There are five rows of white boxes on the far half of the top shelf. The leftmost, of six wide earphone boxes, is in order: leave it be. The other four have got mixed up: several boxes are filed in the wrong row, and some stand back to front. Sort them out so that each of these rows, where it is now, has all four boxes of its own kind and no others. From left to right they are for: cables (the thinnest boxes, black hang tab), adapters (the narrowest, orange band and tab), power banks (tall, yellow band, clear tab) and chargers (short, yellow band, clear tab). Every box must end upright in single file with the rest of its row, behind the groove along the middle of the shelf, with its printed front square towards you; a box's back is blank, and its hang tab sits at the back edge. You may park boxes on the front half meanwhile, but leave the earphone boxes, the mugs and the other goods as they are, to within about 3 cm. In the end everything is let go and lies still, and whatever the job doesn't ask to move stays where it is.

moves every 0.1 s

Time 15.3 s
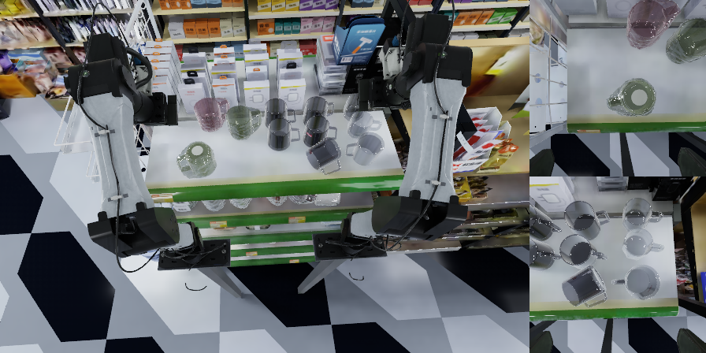C562 R571629373498585552600500503092 L434635364501589545600497503092

L505501507501500500500
L509502513502500501500
L518504527504499501500
L524507536506498501500
L528510544506497500500
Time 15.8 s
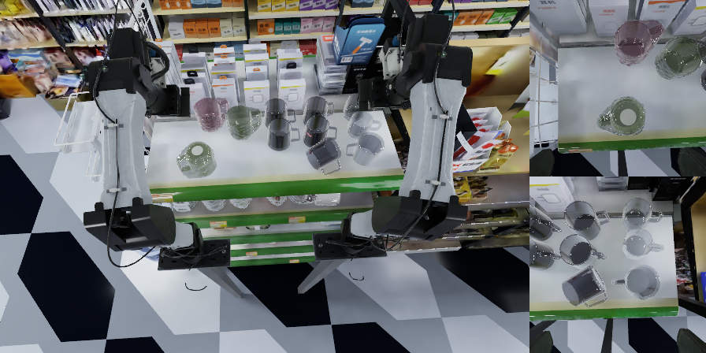C562 R571629373498585552600500503092 L442636375502586551600498499092

L530511546506496500500
L530511549507495500500
L531511549507494500500
L530511548507494500500
L530510549507494501500
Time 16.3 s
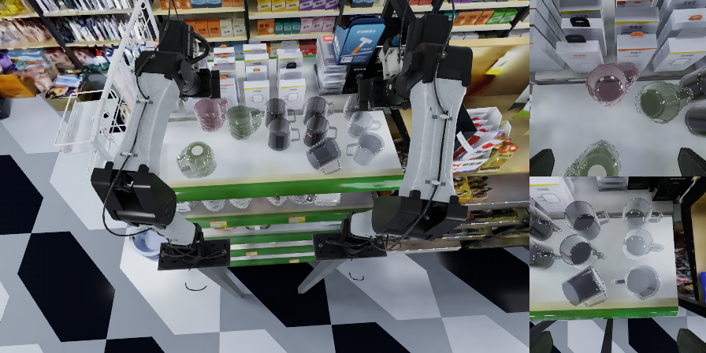C562 R571629373498585552600500503092 L457641397502580560600497500092

L529506550508495501500
L529501552510495501500
L530494554513495501500
L531491553513496501500
L531492553513496501500
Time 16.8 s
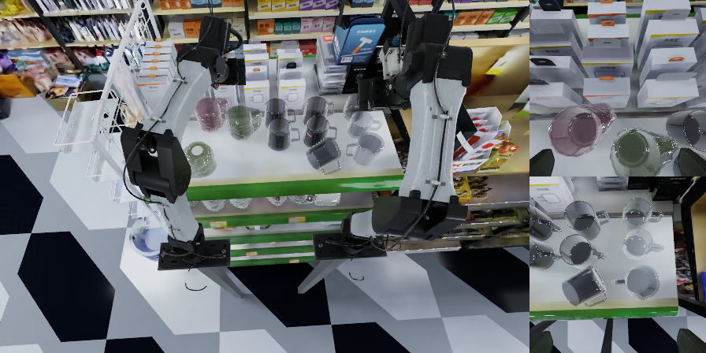C562 R571629373498585552600500503092 L469647416500575566600498502092

L530493553512496501500
L530494553512496501500
L531493554513497501500
L531495553512497500500
L531496552512497500500
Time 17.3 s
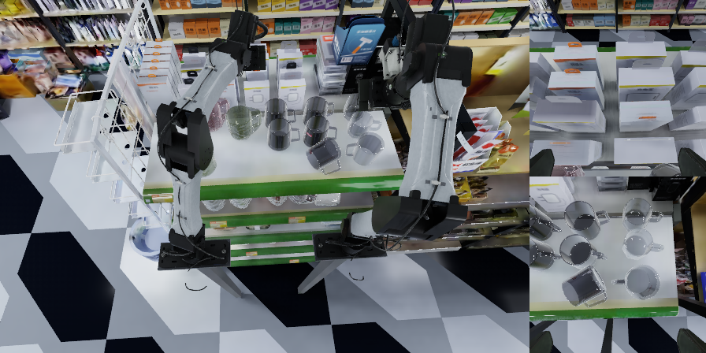C562 R571629373498585552600500503092 L483651438498566575600499503092

L527504545509497500500
L524512538506497500500
L516513526503498500500
L509511517
L504501509
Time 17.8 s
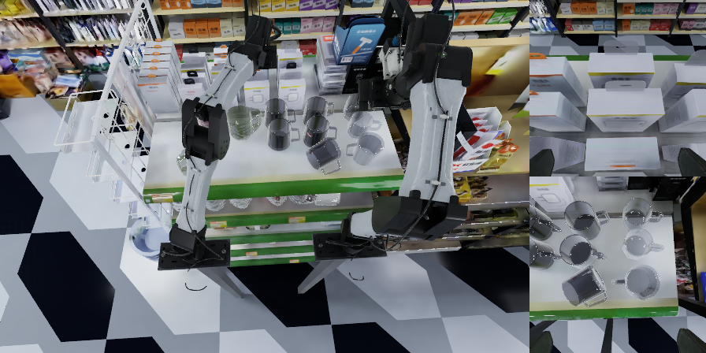C562 R571629373498585552600500503092 L491661452497564577600500504092

L503491507503498500500
L502488506504498500500
L502489505504499500500
L503492504503499500500
L503492504503499500500
L503492504503499500500
L503492504503499500500
L503492504
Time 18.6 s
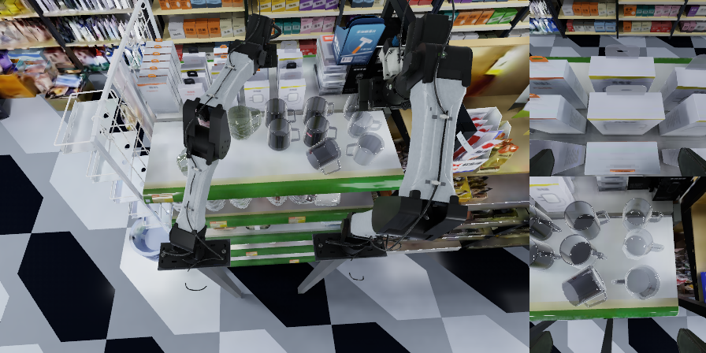C562 R571629373498585552600500503092 L491660453496563577600500505092

L503492504
L502494502
L502496502
L502496502
L502496502
L502496502
L502496502
L502496502
L502496502
L502496502
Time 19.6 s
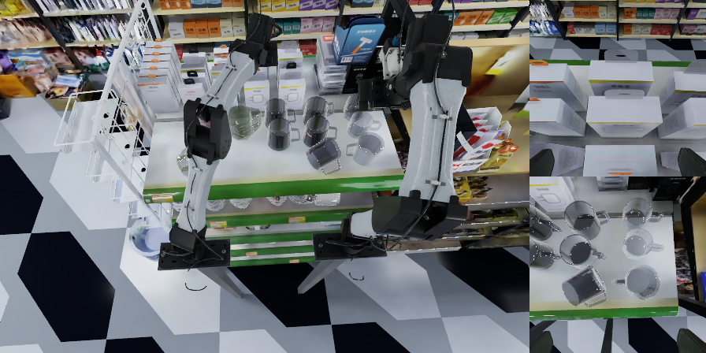C562 R571629373498585552600500503092 L492659453496562578600499506092

L501497501
L501498501
hold
hold
hold
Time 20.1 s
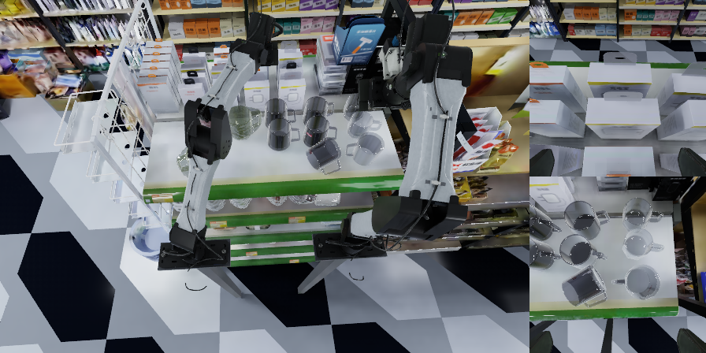C562 R571629373498585552600500503092 L492658453496562578600500506092

hold
L499509501498500499500
L498519502496500499500
L498526502494500499500
L498529502494501499500
L499527501494501499500
L499524500494501498500
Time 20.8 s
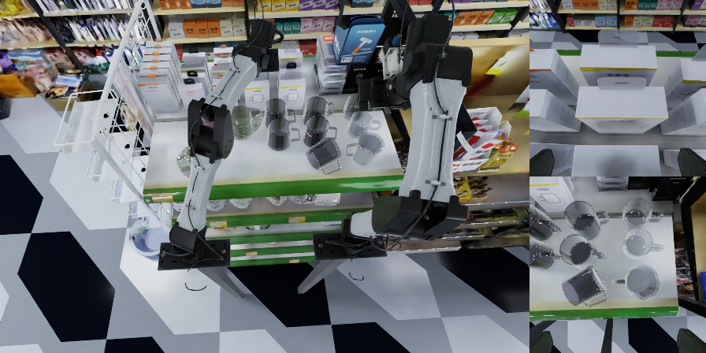C562 R571629373498585552600500503092 L493666454495566575600500506092

L498525500494501498500
L498527500493501498500
L497520500495501499500
L496512500497500499500
L495504501
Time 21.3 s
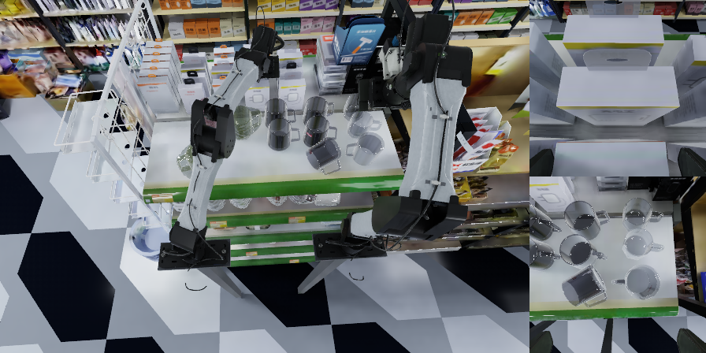C562 R571629373498585552600500503092 L493673453496570571600500505092

L495502501
L495501501
L495501501
L495501501
L495501501
L495501501
L495501501
L495501501
L496501500
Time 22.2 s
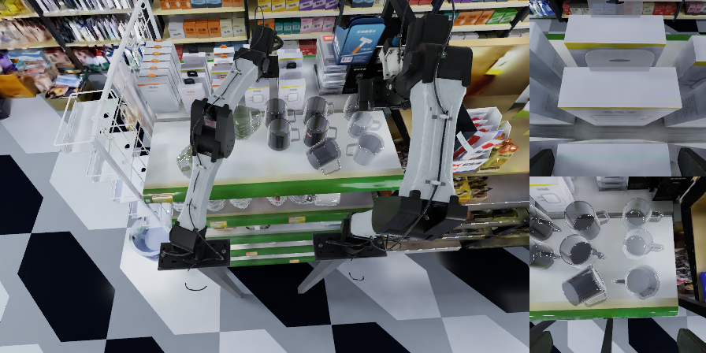C562 R571629373498585552600500503092 L493674453496570571600500505092

L497501500
L497501500
L497501500
L497501500
L497501500
L497501500
L497501500
L497501500
L497501500
L498501500
L498501500
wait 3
L499506501
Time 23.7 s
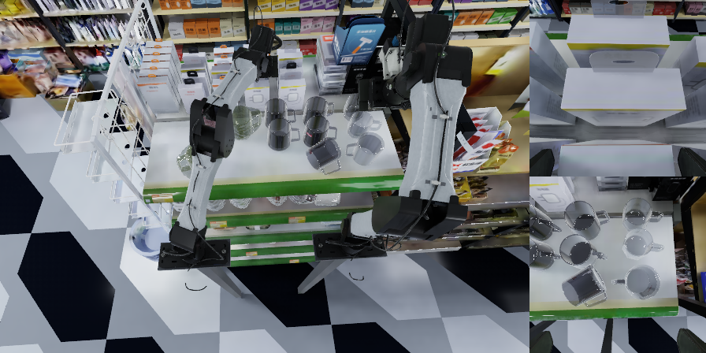C562 R571629373498585552600500503092 L492674454497570571600499506092

L499510502
L499511501
L499511499
L500509499
L500508499
L500508499498500500494
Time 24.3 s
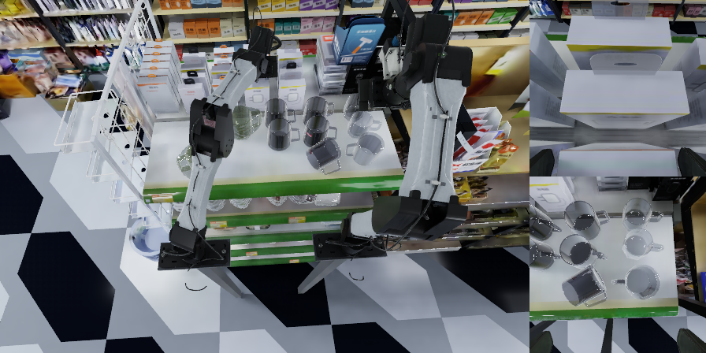C562 R571629373498585552600500503092 L492674454497570572600499506091

L500508499498500500494
L500508499498500500488
L500508499498500501488
L499508499499500501488
L500507499499500501488
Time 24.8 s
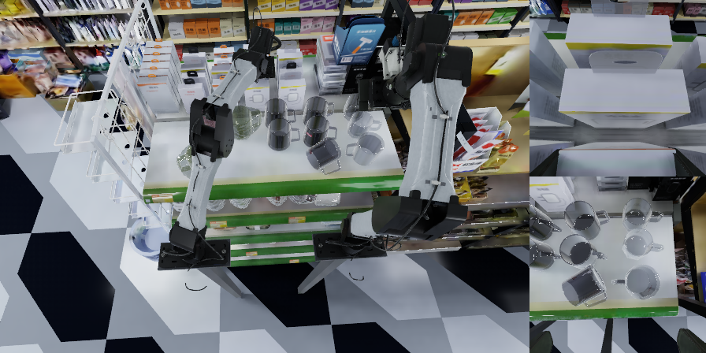C562 R571629373498585552600500503092 L492675454497570571600498506074

L500507499499500501488
L500507498498500501488
L499506498498500501488
L500506499499500501494
L500506499499500501494
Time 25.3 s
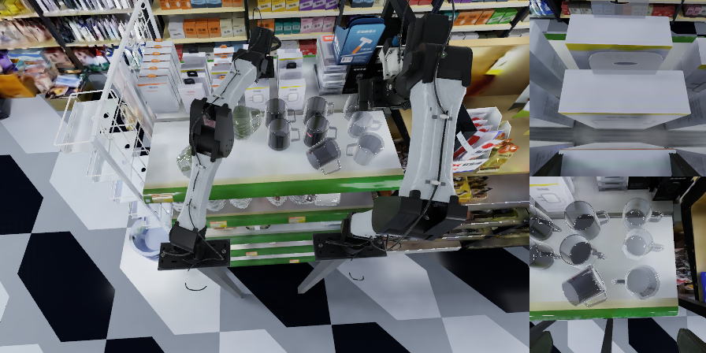C562 R571629373498585552600500503092 L492675454497570572600498506069

L501496497499500501494
L502487496500500501504
L502477494502500501500
L503467496506500501500
L504456494508501501500
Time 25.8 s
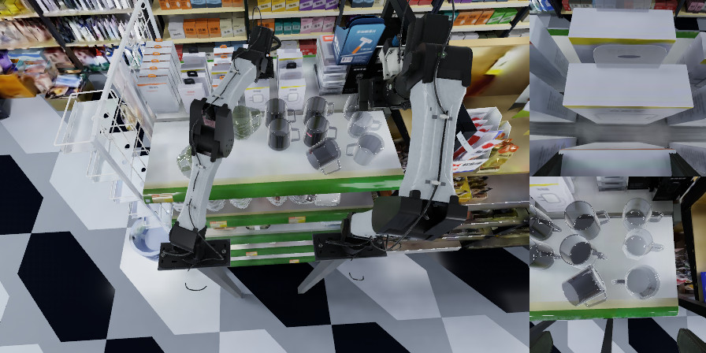C562 R571629373498585552600500503092 L492675453497572570600499506069

L503444492510500501500
R496501508501500501500 L502431490513500501500
R492503516503500502500 L503420487515500501500
R484506533505500502500 L504414484516501501500
R477510543506500502500 L505416482516501501500
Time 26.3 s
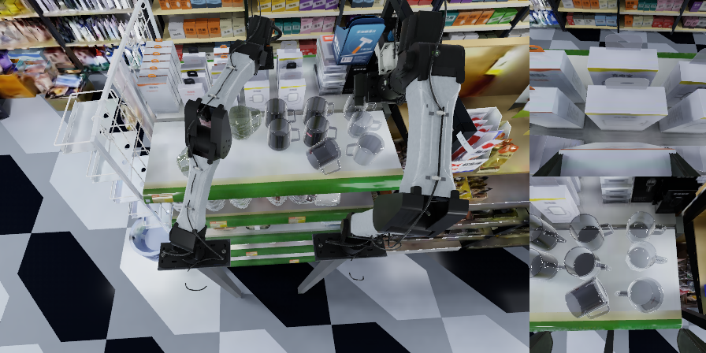C562 R568629380496582557600501505092 L491660452496565576600498507069

R472514552506501502500 L504421481516501502500
R472516555507503502500 L503425480515501502500
R472516556507504502500 L503426478515500503500
R473517555507504501500 L503424477516500503500
R474517555507504501500 L502425470514500502500
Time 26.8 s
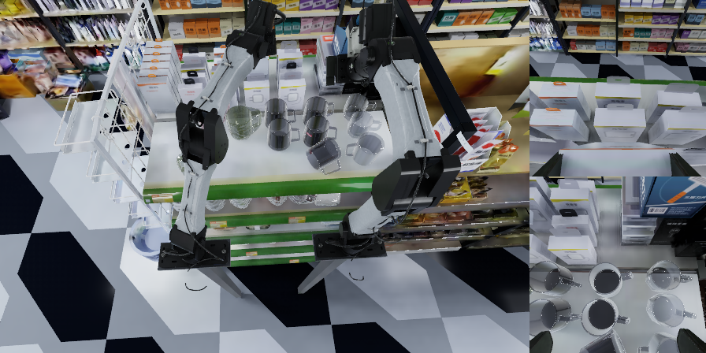C562 R556633402493574567600502508092 L493642448496554584600498506069

R473516555507504501500 L501427463512500502500
R473516555507503501500 L499441448505503501500
R473511557508503501500 L497454437499506501500
R472502559511503501500 L491469436497517501500
R472497560513503501500 L488477443498526499500
